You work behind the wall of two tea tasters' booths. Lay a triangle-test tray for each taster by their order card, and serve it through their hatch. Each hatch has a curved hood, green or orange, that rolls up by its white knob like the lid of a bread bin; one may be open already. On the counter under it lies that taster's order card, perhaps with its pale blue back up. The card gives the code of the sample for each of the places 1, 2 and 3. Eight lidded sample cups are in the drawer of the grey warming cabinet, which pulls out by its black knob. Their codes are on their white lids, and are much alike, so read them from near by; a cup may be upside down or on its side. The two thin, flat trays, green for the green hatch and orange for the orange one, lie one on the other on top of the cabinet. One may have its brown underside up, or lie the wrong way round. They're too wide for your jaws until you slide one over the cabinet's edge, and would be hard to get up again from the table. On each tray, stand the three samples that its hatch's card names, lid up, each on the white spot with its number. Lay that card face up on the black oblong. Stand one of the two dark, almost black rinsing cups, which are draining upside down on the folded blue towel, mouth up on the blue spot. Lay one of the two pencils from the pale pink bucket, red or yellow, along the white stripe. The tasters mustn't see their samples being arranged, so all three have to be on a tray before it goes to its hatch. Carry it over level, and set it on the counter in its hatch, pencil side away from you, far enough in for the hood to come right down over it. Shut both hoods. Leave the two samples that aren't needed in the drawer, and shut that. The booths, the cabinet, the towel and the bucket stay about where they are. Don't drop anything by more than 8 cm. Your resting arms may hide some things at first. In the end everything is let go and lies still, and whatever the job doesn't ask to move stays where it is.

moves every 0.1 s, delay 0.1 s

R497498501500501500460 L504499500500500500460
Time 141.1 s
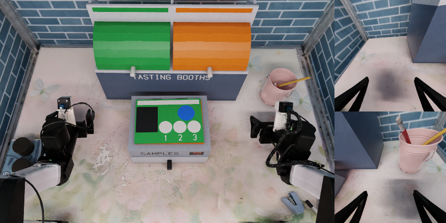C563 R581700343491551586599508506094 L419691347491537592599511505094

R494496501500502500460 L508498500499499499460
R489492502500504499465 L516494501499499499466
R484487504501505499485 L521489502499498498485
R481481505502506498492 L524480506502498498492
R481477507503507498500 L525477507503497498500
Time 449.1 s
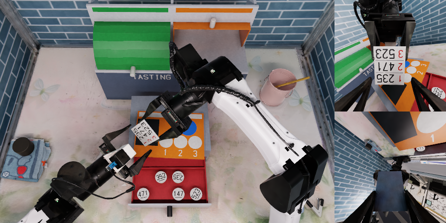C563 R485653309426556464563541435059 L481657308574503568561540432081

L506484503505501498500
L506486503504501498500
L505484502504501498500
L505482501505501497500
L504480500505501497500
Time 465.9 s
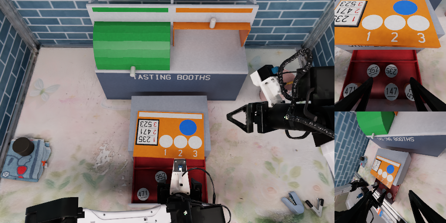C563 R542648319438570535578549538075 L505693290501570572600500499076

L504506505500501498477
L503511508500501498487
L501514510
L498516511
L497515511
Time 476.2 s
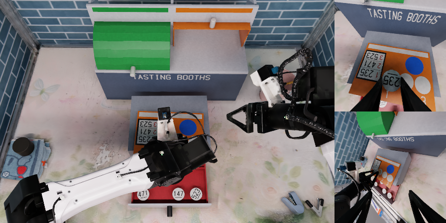C563 R542648319438570535578549538075 L497673317494569572599498511036

L496511497499500504500
L496511497499500504500
L496510497500500504500
L496510497500500504500
L497508498500500503500
L499504500
L500502501
L500502501
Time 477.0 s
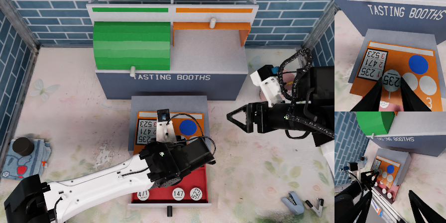C563 R542648319438570535578549538075 L495675316492569571599500511036

L500502500
L500503500
L500503500
L501503499
L501501499
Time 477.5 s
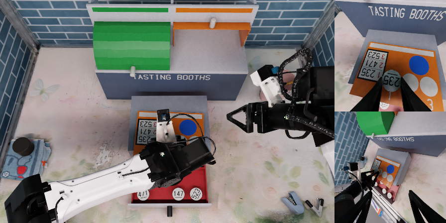C563 R542648319438570535578549538075 L495676317491569572599501512036

hold
hold
hold
R500500500500500500495 L500500500500500500531
R500500500500500500495 L500500500500500500531
R500500500500500500494 L500500500500500500518
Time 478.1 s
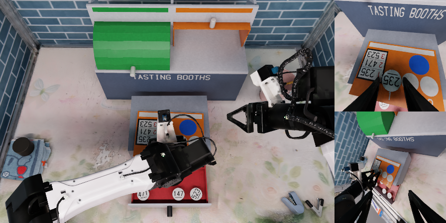C563 R542648319438570535578549538072 L495676317491569572599501511057

R500500500500500500494
R500501500500500500494
R500500500500500500494
R500500500500500500494
R500500500500500500494
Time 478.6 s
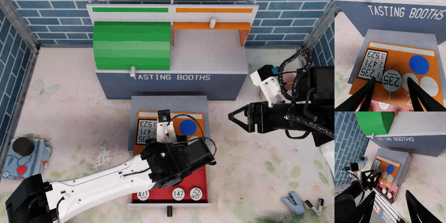C563 R542648319438570535578549538062 L495676317491569572599501511066

R500500500500500500494
R500500500500500500495
hold
hold
hold
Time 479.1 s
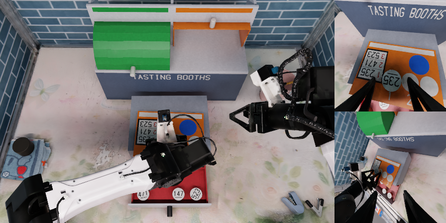C563 R542648319438570535578549538054 L495676317491569572599501511066

hold
R497500497501497500500 L499498500
R494499495501493499500 L498496499499500501500
R488497489503486498500 L496488498498500502500
R482495485505481498500 L493479497498500504500
R478493482507477498500 L495474499499502502500
R477492480508475498500 L495476501500505500500
R477494481509474497500 L487479503501509499500
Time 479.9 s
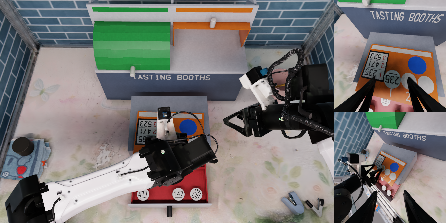C563 R537647316435571527572545553054 L495672316490569572599503511066

R477497482509474496500 L482476503501514498500
R477502483509474495500 L474475503501516497500
R478505484509475495500 L474476504501518496500
R480510485510475494500 L474480502501520497500
R481512486511476493500 L474483501500521497500
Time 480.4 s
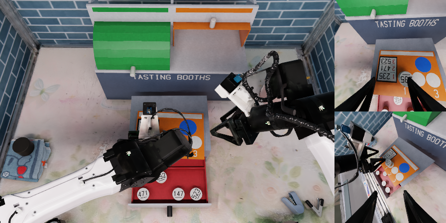C563 R527647310433573514553535577054 L485665317499568573600504497066

R482515488511476493500 L474484499500522497500
R483518489511476492500 L474485499500523497500
R484521489510476492500 L475485497501524497500
R484523488510476492500 L476486496501524497500
R484524488510476492500 L478486495501525496500
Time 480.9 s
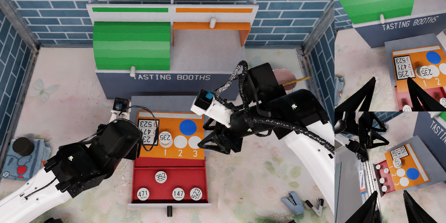C563 R518653305436577502529521593054 L468662318513569572598504479066

R484525488509476492500 L479486494501526496500
R484527487509476492500 L477484493502526495500
R483529487508475492500 L476484491503527495500
R490522491506482494500 L489488490503523496500
R489522492506482495500 L490488489503523497500
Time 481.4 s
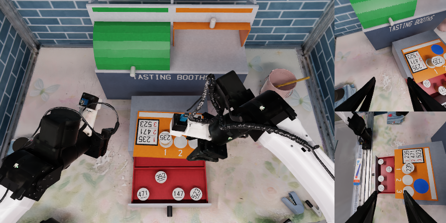C563 R510661300444582492500510599054 L451657319526568569593502464066

R488522491506480495500 L488488489503524496500
R490519491505484496500 L488488492503518496500
R489521490504482495500 L487481492506519496500
R489520491505481496500 L489475492508522496500
R490518491504483496500 L487473496508517495500
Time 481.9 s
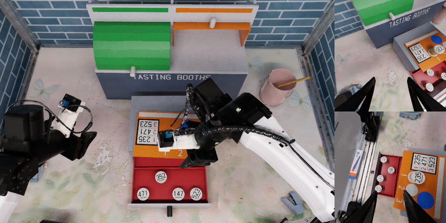C563 R505667296450586485479505598054 L441658318535569563587500451066

R490517492505482496500 L498477497508515496500
R491513493507481497500 L511483496507514496500
R488514492508477497500 L511484497506510496500
R487517490508475497500 L507484499506506496500
R486519490507475497500 L506484500506505496500
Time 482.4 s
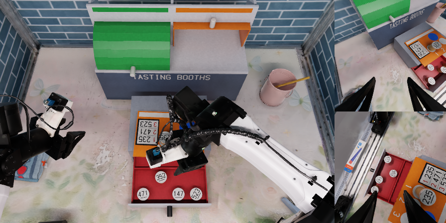C563 R499674292458589480456500590054 L437655317541568561583500444066

R487520490507474497500 L505483501506504496500
R487519490507474497500 L506483501506504496500
R487519489506473496500 L506483501506504496500
R488519488505473496500 L506483501506504496500
R490520487504473495500 L506483501506504496500
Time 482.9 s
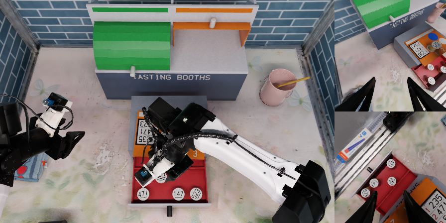C563 R492681289467591476430494571054 L437655317541567561583500444066

R491522486504473495500 L505486500505504497500
R491522485503473494500 L505490500504503498500
R491522485503473494500 L503494499503502499500
R493520486502475494500 L502496499
R498517488501480494500 L501498500
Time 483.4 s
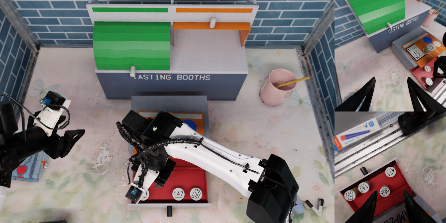C563 R483689284478594473411492544054 L438651317545563563581500441066

R501513490500483494500
R503511492500486494500
R504510492500487494500
R505510491499489494500
R506510491499489493500
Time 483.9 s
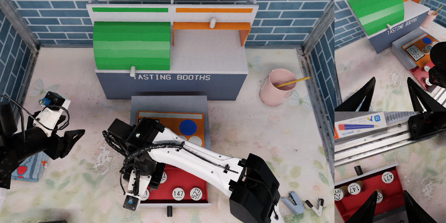C563 R479693282484595472404492527054 L438651317546563563581501441066

R506510492499490493500
R506509493499492494500 L499502501
R507508493498495494500 L499502500
R508506494498497494500 L499502500
R508505495498498494500 L499502500
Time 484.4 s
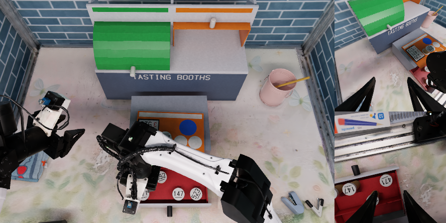C563 R477695281487595472402492519054 L438650317546562564581501441066

R509505495498498494500 L499502500
R510505495498498494500 L499502500
R511505495498498494500 L499502500
R510505495498498494500 L499502500
R509504495498498495500
